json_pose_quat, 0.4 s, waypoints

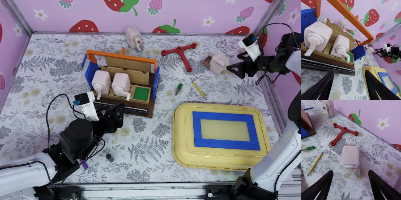R 493 -380 101, 57 55 -62, 70 -71 1, 80. L 275 101 123, 86 -42 -29, -17 -77 62, 69. Camera 0 -3 696, 47 -3 -88, -2 -100 3
{"right": {"position": [0.493, -0.380, 0.101], "rotation": [0.161, -0.830, -0.345, -0.408], "gripper": 0.080}, "left": {"position": [0.275, 0.101, 0.123], "rotation": [0.326, 0.797, 0.098, 0.499], "gripper": 0.069}}

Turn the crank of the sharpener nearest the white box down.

{"right": {"rotation": [0.161, -0.830, -0.345, -0.407], "gripper": 0.079}, "left": {"position": [0.295, 0.074, 0.099], "rotation": [0.417, 0.776, 0.135, 0.454], "gripper": 0.068}}
